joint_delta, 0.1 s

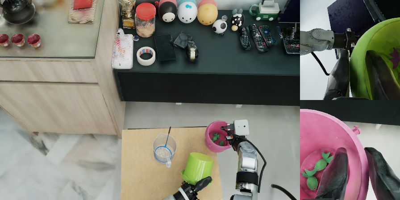R joints -59 -39 -4 47 17 41 18, 426 -291 283, 75 1 -66, 0 -100 0, 19. L joints -56 -1 -101 44 49 36 40, 247 -163 275, 48 -87 9, 56 22 -80, 18. Camera 59 32 1295, 46 -1 -89, -5 -100 -2

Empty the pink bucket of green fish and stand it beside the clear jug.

R500500500500500500500481 L503511449478553579445482
